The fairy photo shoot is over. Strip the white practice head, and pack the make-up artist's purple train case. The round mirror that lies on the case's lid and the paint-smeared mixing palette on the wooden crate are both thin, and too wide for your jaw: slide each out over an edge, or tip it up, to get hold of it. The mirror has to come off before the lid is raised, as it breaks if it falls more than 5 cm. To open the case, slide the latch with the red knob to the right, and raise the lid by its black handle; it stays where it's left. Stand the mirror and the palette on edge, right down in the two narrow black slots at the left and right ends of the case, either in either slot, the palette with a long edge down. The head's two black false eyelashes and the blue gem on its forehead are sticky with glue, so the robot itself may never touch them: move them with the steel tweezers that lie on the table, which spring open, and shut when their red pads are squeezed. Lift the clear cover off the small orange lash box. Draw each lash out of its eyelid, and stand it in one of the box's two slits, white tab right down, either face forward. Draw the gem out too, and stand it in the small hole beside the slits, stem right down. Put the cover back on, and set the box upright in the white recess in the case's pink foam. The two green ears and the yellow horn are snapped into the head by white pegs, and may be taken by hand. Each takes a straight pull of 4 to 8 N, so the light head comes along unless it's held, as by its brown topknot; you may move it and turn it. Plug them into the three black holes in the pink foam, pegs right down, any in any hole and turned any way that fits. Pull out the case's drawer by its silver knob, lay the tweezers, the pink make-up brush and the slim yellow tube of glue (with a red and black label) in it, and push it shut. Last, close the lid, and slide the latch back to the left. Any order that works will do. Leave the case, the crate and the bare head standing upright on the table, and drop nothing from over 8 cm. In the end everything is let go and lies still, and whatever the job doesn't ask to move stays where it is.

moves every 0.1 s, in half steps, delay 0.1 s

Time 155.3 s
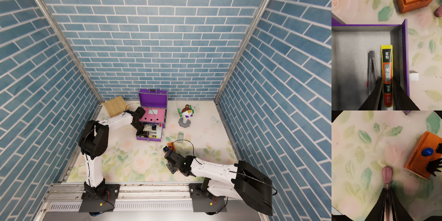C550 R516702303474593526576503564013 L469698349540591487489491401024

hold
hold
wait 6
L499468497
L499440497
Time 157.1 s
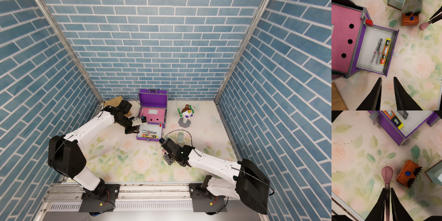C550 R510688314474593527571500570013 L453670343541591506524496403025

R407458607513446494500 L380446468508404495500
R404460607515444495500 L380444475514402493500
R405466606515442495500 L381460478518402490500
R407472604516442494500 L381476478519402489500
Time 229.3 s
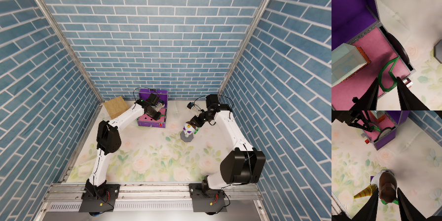C550 R550656355462588528566505575039 L487679378531590530576495435036

R501504503 L499472497
R502496504 L499478497
R502494504 L501478498
R501494503 L500476500
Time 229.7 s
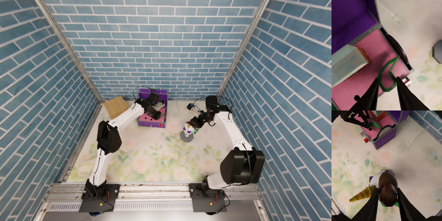C550 R550658355462588528566505575039 L487678378531590530576495435036

R501494503 L500476500
R500494500 L500478500
R500494500501500498486 L500480500
R500496500501500498486 L499490497
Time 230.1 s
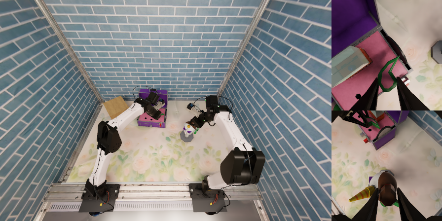C550 R551657356462588529566504575036 L487677378532590530576495435036

R500498500500500500492 L499494497
L498496499
L500494500
L502496501
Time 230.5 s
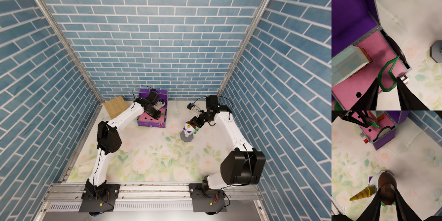C550 R551657356462588529566503575028 L487676378531590530576495435036

L501496503
L501496503
L501496503
L501496503
R500500500500500500490 L502496501
R500498500500500500490
R500500500500500500491
hold
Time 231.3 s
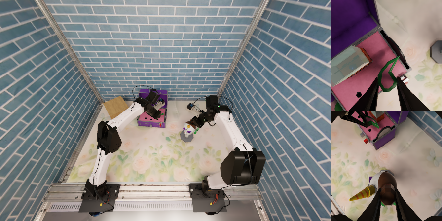C550 R551657356462588529566503575028 L487676378531590530576495435036

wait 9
L495492497
L493486493499498502490
L491488492
L491488492
L491494492
L491500492
L491506492
L490510493
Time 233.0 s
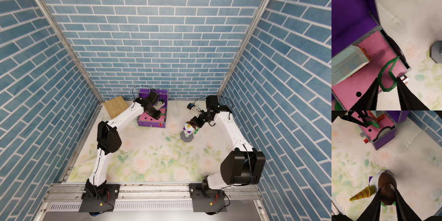C550 R551657356462588529566503575028 L487676377531590529577494436036

L493508496
L496504500
L496500500
L496494500
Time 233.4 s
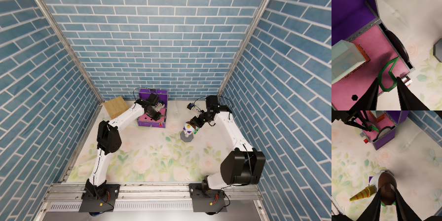C550 R551657356462588529566503575028 L486680377530591528577494436036

L496490500
L496484500
L494484498
L494486498
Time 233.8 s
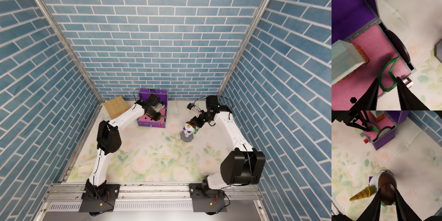C550 R551657356462588529566503575028 L486681377531591528577494436036

L494486498
L494488498
L496494500
L496500500
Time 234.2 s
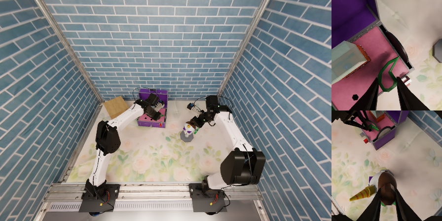C550 R551657356462588529566503575028 L486679377531590530577494436036

L497504501
L497506501
L497504501
L497504501
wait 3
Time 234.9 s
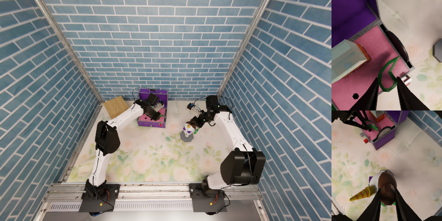C550 R551657356462588529566503575028 L486679376531590529577494436036

hold
L502504501
L501510503
L501514503
L501516503
L501516503
L501518503
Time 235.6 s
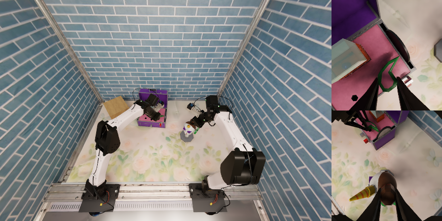C550 R551657356462588529566503575028 L486680377531590530577494436036

L502520501
L502520501
L500514500
L498512499
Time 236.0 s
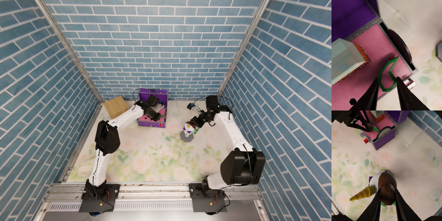C550 R551657356462588529566503575028 L486682377532590530577495436036

L498510496
L498506496
L498506496
L498506496
L498506496
L498506496
L498506496
L498506496
L498506496
L498506496
L498506496
L499504497
L499504497
L498508499507498497490
L498510499513498492490
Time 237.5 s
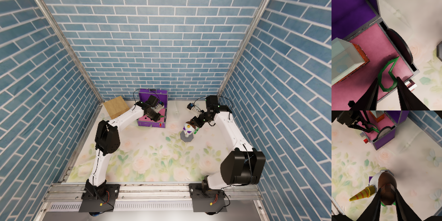C550 R551657356462588529566503575028 L486683377532590531577495436036

L500508500519498489490
L502506504521498485490
L504504505515498488490
L504504505509498494490
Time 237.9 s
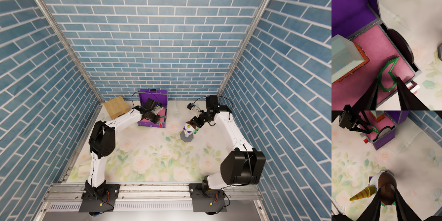C550 R551657356462588529566503575028 L486685377537584539577496436036

L504504505
L502504504
L502504504
L502506504
L502504504501498498514
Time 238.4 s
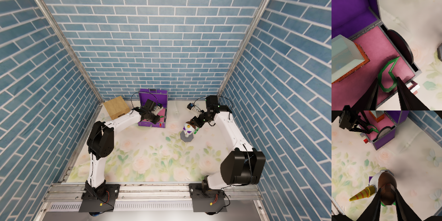C550 R551657356462588529566503575028 L486685377538583540577496436036

L502504504501498498511
L502504501500500500508
L500506500
L500506500
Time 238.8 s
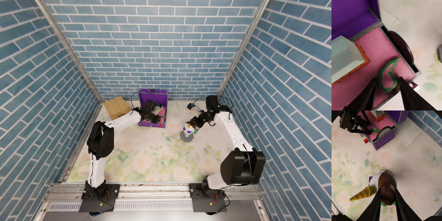C550 R551657356462588529566503575028 L486685377538583541577496436047

L500506500
L500504500
L500504500
L500504500
L500504500
L500504500
L500504500
L500504500
L500504500
L500504500
L500504500
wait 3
L496476495
L490446489
L495418478503500499500
L503388473509500497500
L534358458528504490500
L562328445545506482500
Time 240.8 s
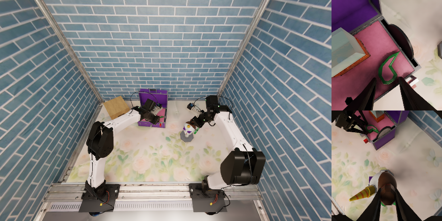C550 R551657356462588529566503575028 L484683375535586538577497437047

L598336425559510471500
L616358420564510463500
L620386428565504454486
L620396440565500447486
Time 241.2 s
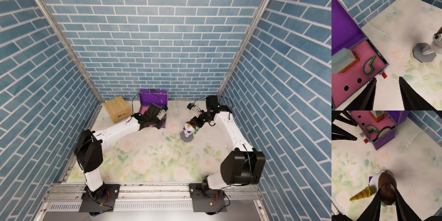C550 R551657356462588529566503575028 L497670360543574551571506430044

L621392442565498437492
L623378442566496428500
L623374439560496418500
L625376436556494410500
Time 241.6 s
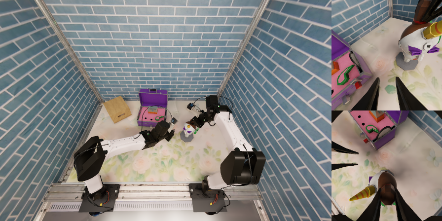C550 R551657356462588529566503575028 L518670345559549564569511428033

L599402457544494421500
L570428476531494437500
L540428504522494452500
L526418526516492460500
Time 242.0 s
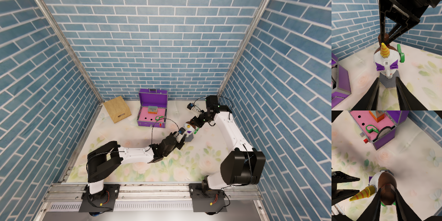C550 R551657356462588529566503575028 L532669338568526569570507429033

L517418521512496467500
L514420516510498470500
L505428510508498477500
L506436506507498478500
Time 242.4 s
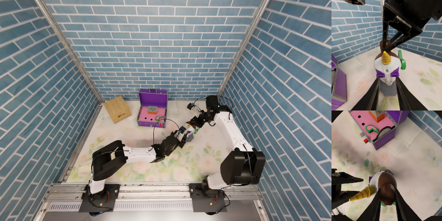C550 R551657356462588529566503575028 L535667340568520571572504430033

L506438506506500480500
L507436504506500480500
L505444503506500483500
L502456501504500486500
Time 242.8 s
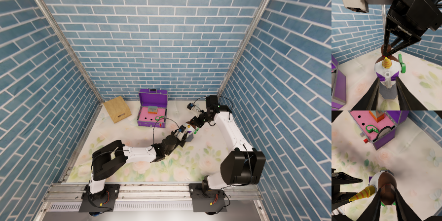C550 R551657356462588529566503575028 L535664341568516571572502431033

L500468500503500492500
L498478499
L498480499
L497484498
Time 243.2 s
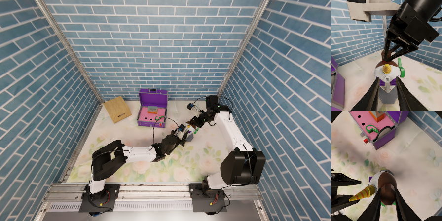C550 R551657356462588529566503575028 L536662341569513572572500431033

L498488499
hold
L500506500
L500508500
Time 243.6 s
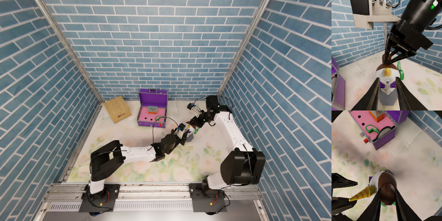C550 R551657356462588529566503575028 L536659341569511572572499431033

L500508500
L500508500
L500508500
L500508500
L500506500
L500504500
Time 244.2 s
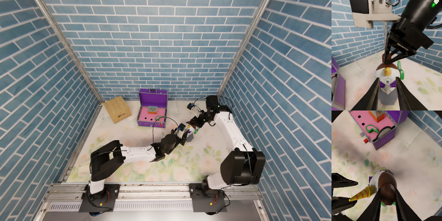C550 R551657356462588529566503575028 L536659341569511572572499431033

L500504500
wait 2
L506502506
L510502514501500498500
L516504520
L521512523
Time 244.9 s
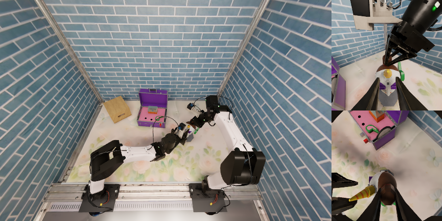C550 R551657356462588529566503575028 L536657342569510572573499431033

L525528524
L526538522498502506500
L524540515497502508500
L517536506497504508500
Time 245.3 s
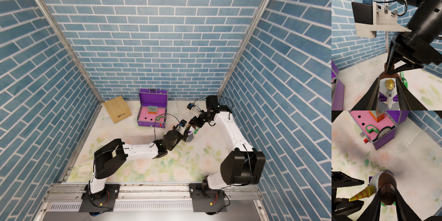C550 R551657356462588529566503575028 L539656346568508573574498432033

L512534500497504508500
L511532498498504506500
L508532498498504506500
L510530499498504506500
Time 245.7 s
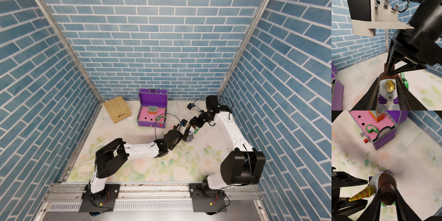C550 R551657356462588529566503575028 L539656347568509573573498432033

L508528498498502506500
L506518499498502503483
L503506499499500502483
L501498498500500500491
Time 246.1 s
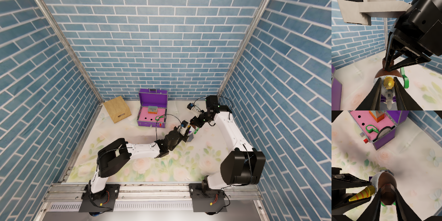C550 R551657356462588529566503575028 L540660347569511572572499431023

hold
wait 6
L500498500501500498489
L500498500501500498489
L500498500500500500490
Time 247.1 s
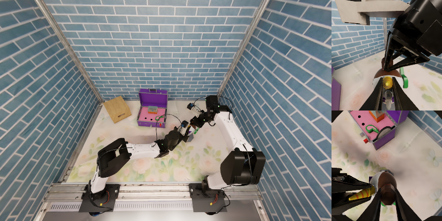C550 R551657356462588529566503575028 L540660347569511572572499431019

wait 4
R504504500499502497490
R509508501498502496490
R513512501497502493490
R516518501495504492490
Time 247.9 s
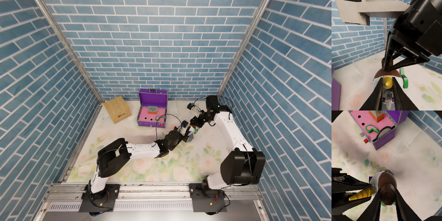C550 R551657356462588529566503575028 L540660347569511572572499431019

R519520503495504490490
R518520502495504490490
R518520502495504490490
R518520502495504490490
R518520502495504490490
R519520503495504490490
R518518502495504492490
R516518501495504492490
R516518501495504492490
R516518501495504492490
R516518501495502492490
R513518501495502492490
R514518500495502492490
R514518500495504492490
R514518500495502492490
R514518500495502492490
R514518500497502493490
R514518500497504493490
R514518500497502493490
R514518500497502493490 L498444492506500487490
R514518500497502493490 L495388485512500477490
R514518500497502493490 L484342477517498473490
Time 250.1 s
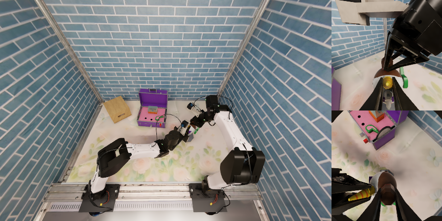C550 R551657356462588529566504575028 L540660347569511572572499431019

R514518500497502493490 L471300474522496469490
R514518500497502493490 L466288468523496467490
R509518497497502493490 L464314472520496473490
R509518497497502493490 L470434480506496499490
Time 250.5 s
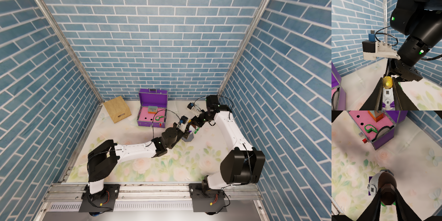C550 R551657356463588530566503575028 L538637344569499573573497431019

R509518497497502493490 L480544487491496525490
R509518497497502493490 L490578493488496530490
R509518497497502493490 L493570493489498524490
R509518497497502493490 L494538494494500513490
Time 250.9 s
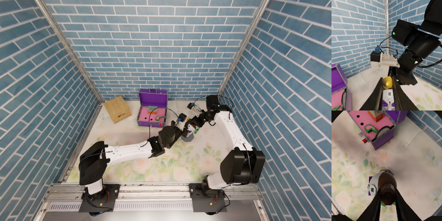C550 R551657356463588530566503575028 L535634342567501574574500433019

R509518497497502493490 L494520494496500507490
R509518497497502493490 L494516494
R509518497497502493490 L494514494
R509518497497502493490 L494510494
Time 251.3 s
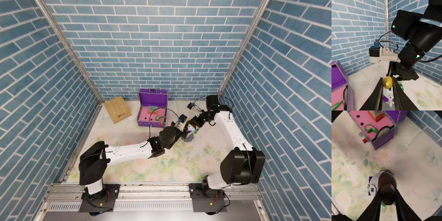C550 R551657356463588530566503575028 L534638342567505574574502433019

R509518497497502493490 L496502495
R509518497497502493490 L498492496
R509518497497502493490 L498490499
R509518497497502493490 L498492499
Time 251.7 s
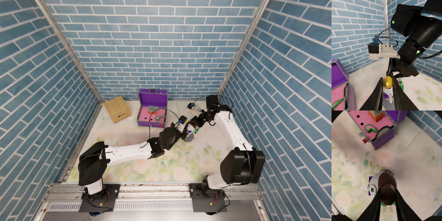C550 R551657356463588530566503575028 L534639341567507574574502433019

R509518497497502493490
R509518497497502493490
R509518497497502493490
R504504498498504496490 L491496492
R497490498498504499490 L482494484
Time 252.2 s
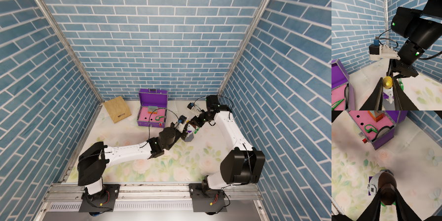C550 R551657356463588530566503575028 L534638341567506574574502433019

R497490498500510500490 L476498489499498502490
R497490498500514500490 L474502500498498503490
R498490496500528500490 L445522533490492512490
R500490493501540498490 L416546560480486523490
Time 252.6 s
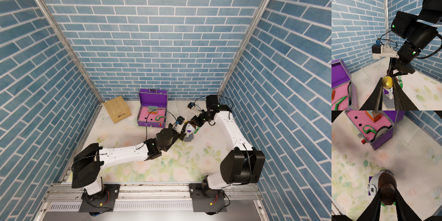C550 R551657356463588530570504572028 L530637339567507574574502433019

R503490488503562499490 L393560581473482530490
R507490485503582499490 L386568588469482533490
R513490484503598499490 L392580578463484531490
R515490484503608502490 L398594570460486532490
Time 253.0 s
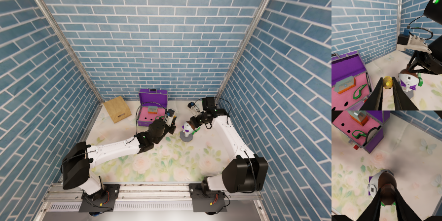C550 R551657354474588539586503551028 L513641351556521580581505442019

R516490486505612503490 L400602566457486529490
R519490489505614503490 L398598565455486526490
R521492490506606502490 L400590566455486521490
R523492491509600501490 L403584568456484517490
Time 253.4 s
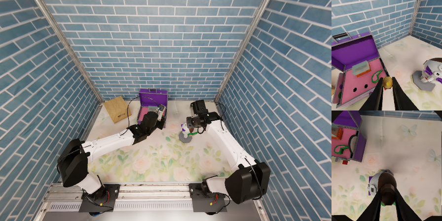C550 R549657349498589546600503499028 L492655364540546579587507451019

R524492492507572500490 L411594568454484516490
R523492491504548500490 L412612567451484513490
R516496489502526501490 L430618550456488512490
R505500489502512501490 L448610536463492509490
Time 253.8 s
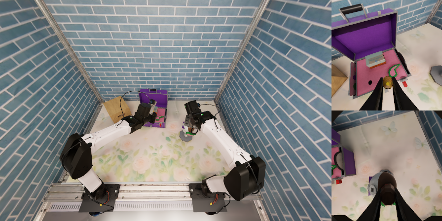C550 R551657348512587547596502471028 L478663374530560574591505460019

R500500488 L479592517475498505490
R498500489 L498574511486500500490
R496500488 L505550508491502499490
R494500487 L502538508494500498490
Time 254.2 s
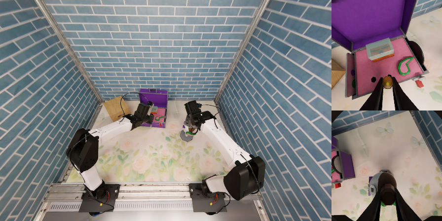C550 R552657348514587547594503466028 L474674376526569568592504461019

R493500488 L502534508494500498490
R495502490 L502532508494500498490
R498502489 L502532508494500498490
R499502490 L500532507494500498490
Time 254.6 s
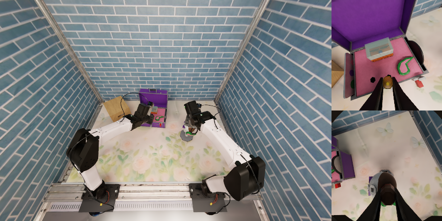C550 R552657348515587548594503467028 L474674376526569567592503461019

R498502492 L497528508
R497502493 L497514505
R497502493 L500504504
R499502494
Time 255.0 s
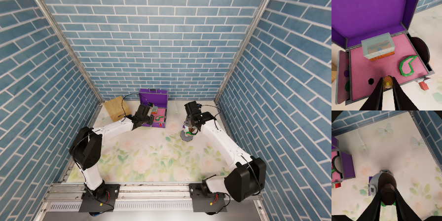C550 R552657348514586548594503467028 L474678377526571566592502461019

R499502494
R498500496
R498500496
R498500496
R498500496
R498500496
R498500496
R498500496
hold
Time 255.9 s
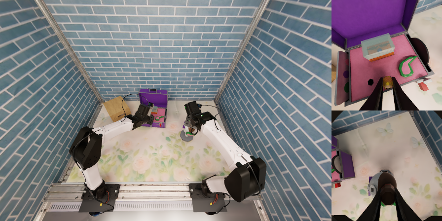C550 R552657347515587548594503467028 L474678377527570566592502461019

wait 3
L504506498
L507510497
L507510497
L507512497
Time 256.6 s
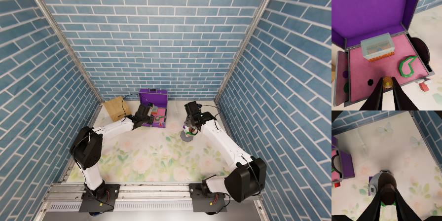C550 R552657347515587548594502467028 L474679377526571566592502461019

L504512498
L502516497
L502516497
L503516495
